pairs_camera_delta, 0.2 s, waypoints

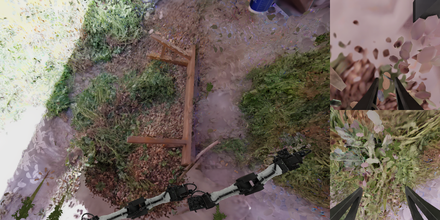R 865 329 1205, 73 -3 68, 41 81 -41, 90. L 121 652 1365, 33 39 86, 12 88 -45, 33. Camera 1520, 0 -45 -89

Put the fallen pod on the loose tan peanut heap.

R: position x=-15 y=+6 z=-5 rotation rx=-1.4 ry=-2.2 rz=+1.1 grip=+1 | L: position x=+0 y=-1 z=-1 rotation rx=-0.1 ry=-0.2 rz=-0.1 grip=-1
